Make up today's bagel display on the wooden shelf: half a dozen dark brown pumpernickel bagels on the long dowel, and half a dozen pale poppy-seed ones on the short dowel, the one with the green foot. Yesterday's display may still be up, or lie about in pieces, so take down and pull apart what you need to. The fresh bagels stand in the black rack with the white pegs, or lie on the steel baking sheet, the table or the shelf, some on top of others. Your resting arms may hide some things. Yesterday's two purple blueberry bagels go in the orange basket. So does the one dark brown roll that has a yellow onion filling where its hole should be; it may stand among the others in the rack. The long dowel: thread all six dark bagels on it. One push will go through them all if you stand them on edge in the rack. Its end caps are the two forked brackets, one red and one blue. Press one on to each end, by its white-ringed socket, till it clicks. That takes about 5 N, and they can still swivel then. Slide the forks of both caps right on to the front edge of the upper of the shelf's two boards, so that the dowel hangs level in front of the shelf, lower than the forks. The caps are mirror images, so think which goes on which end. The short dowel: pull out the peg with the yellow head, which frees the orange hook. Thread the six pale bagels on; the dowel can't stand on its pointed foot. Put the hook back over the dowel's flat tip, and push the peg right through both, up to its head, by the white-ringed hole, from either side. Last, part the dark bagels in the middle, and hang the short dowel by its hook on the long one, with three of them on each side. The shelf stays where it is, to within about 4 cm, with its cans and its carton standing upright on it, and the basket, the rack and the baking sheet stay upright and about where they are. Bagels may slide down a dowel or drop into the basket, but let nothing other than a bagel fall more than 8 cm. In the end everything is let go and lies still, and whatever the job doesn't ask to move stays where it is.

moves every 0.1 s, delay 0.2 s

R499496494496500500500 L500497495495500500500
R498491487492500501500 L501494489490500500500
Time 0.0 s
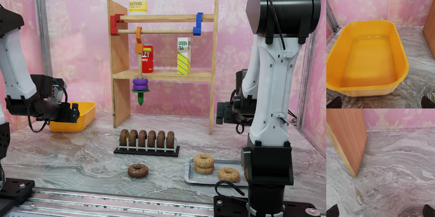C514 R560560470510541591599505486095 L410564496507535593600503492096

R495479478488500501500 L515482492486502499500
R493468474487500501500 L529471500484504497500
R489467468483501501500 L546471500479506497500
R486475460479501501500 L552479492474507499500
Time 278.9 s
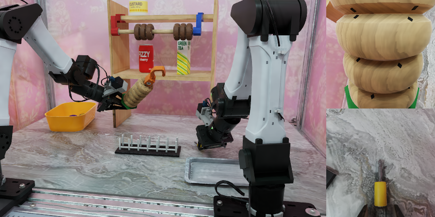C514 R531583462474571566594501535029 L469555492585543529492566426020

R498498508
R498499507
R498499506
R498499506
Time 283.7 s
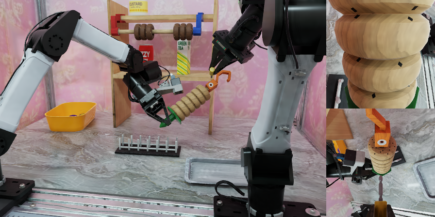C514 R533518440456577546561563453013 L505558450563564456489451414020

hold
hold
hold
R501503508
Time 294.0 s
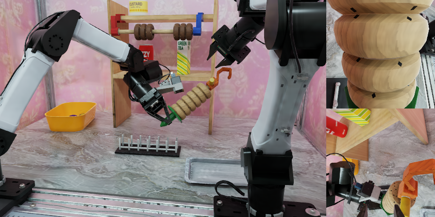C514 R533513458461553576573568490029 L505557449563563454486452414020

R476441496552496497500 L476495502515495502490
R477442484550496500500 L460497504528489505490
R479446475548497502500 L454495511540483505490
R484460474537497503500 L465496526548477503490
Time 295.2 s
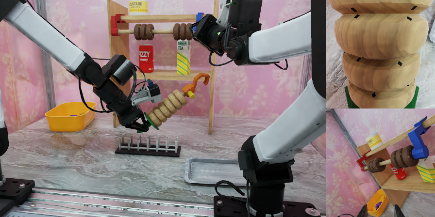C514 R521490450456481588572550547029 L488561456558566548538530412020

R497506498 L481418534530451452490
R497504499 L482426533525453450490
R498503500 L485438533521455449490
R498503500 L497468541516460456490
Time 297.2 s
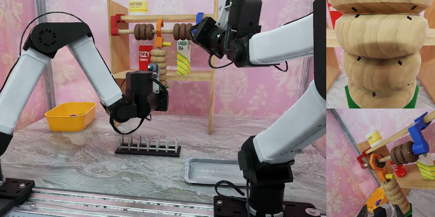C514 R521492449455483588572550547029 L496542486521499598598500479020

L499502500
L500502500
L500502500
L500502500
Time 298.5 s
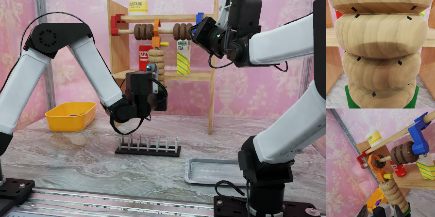C514 R521492449455483588572550547029 L495543486520499598598500480020

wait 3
L501496505
L501493510501500498490
L501492516
L502490519501499497490
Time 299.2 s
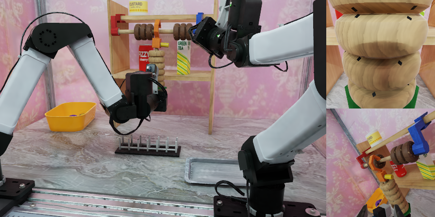C514 R521492449455483588572550547030 L494543486520500598598501480020

L506490520501500497490
L509494520501501497490
L510500518
L509505517
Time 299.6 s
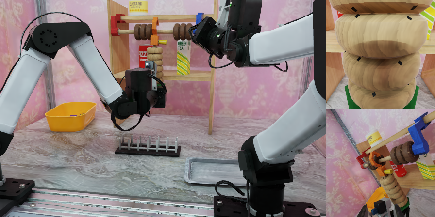C514 R521492449455483588572550547030 L494540492518498598598498482020

L508505514
L507503513
L507499509
L506498506
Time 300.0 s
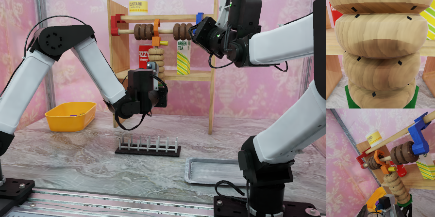C514 R521492449455483588572550547030 L495542496519499598598499481020

L505498504
L505498504
L505498504
L505498504
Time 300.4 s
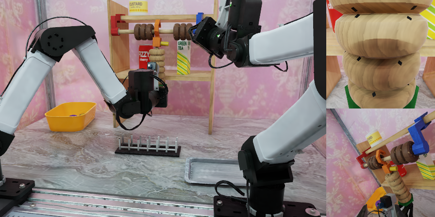C514 R521492449455483588572550547030 L495543497519500598598499481020

L503502503
L501505503
L500508502
L500507501
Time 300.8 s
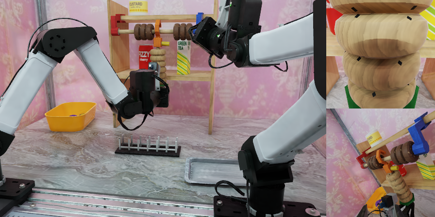C514 R521492449455483588572550547030 L496544498520500598598499480020

L500503500
L499501499502499497490
L498501498502499497490
L498502497502499497490
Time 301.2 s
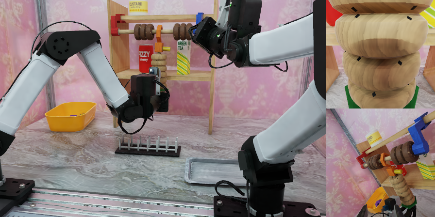C514 R521492449455483588572550547030 L496547498520501598598500480020

L498501497
L498500497
L498499497
L498499497
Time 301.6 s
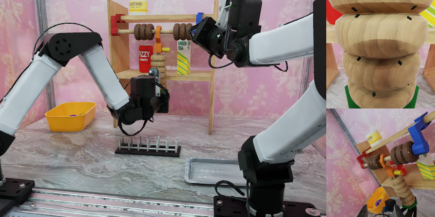C514 R521492449455483588572550547030 L496548498520500598598499480020

L498500497
L498502498
L497504499
L498504499
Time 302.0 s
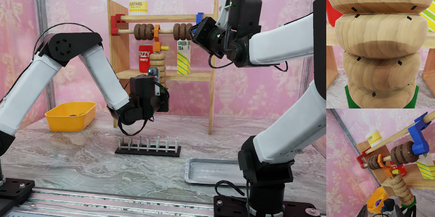C514 R521492449455483588572550547030 L496546498519498598598497481020

L499503499
hold
hold
hold
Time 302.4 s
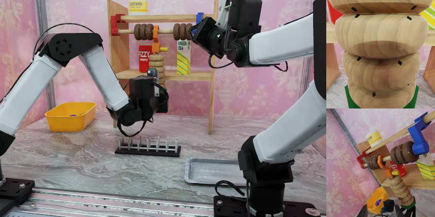C514 R521492449455483588572550547030 L495547498518498598598497481020

L501500500500501501531
L501500500500501501531
L501501500499501501520
L500503500
L500504500498500503500
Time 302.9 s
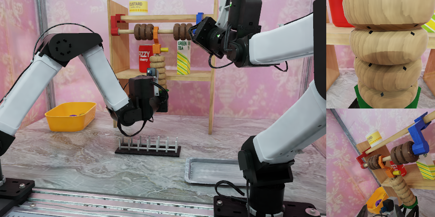C514 R521492449455483588572550547030 L495546498518497598598496481050

L500504500498500503500
L500504500
L500503500
L497501489500499500500
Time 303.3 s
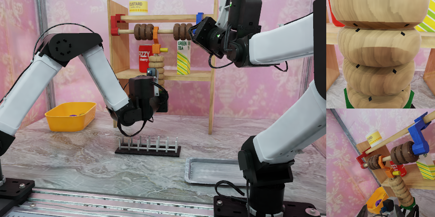C514 R521492449455483588572550547030 L495547498518498598598497481050

L493499478501498498500
L491498466501499498500
L491490459503499496500
L491483458504498494500
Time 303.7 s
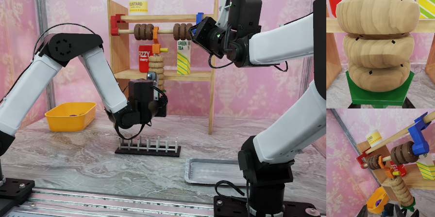C514 R521492449455483588572550547030 L494553493519502598598501481050

L489483459504498493500
L490486466503498494500
L491488471502498496500
L494487484502498496500
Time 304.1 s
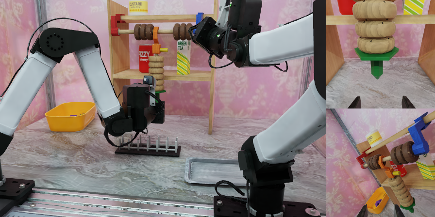C514 R521492449455483588572550547030 L492552479521501598598500479050

L496488492502498496500
L496489498502498496500
L497491499502498497500
L498491499502499497500
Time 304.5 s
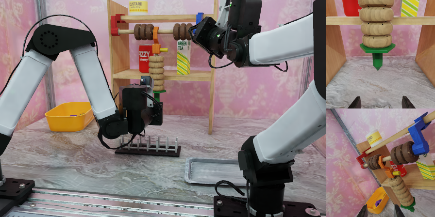C514 R521492449455483588572550547030 L491551475520500598598500480050

L498491499502499497500
L498493498
L499494498
L500497499
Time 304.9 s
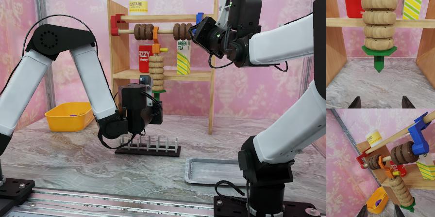C514 R521492449455483588572550547030 L491550475519499598598497481050

L501498499
hold
hold
hold
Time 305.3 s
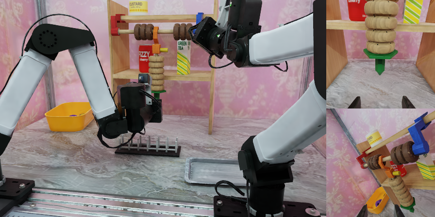C514 R521492449455483588572550547030 L490549475518498598598497481050

hold
hold
hold
hold
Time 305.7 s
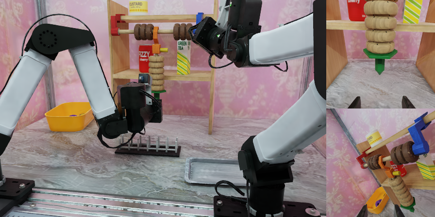C514 R521492449455483588572550547030 L491549474519498598598497481050

hold
hold
hold
hold
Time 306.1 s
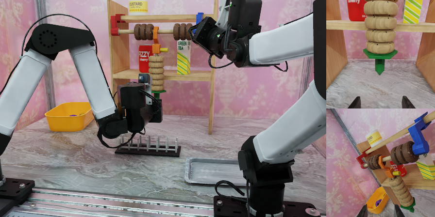C514 R521492449455483588572550547030 L491548474519498598598497481050

hold
hold
hold
hold
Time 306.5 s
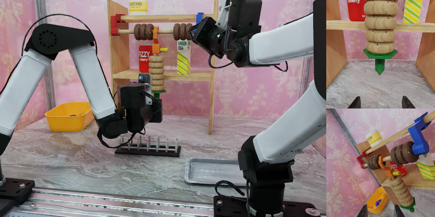C514 R521492449455483588572550547030 L491548474519498598598497481050

done
